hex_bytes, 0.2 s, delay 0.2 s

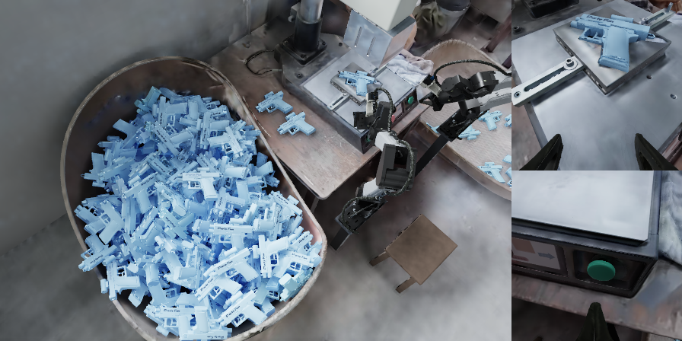R 727 1241 977, -54 76 38, 57 0 82, 0. L 444 1191 873, -9 55 83, 100 2 10, 71. Camera 1319, 0 89 46, 100 0 0

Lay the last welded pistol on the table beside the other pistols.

8017FC7FE800800800FFF88C7EB9107BC83181D3AB
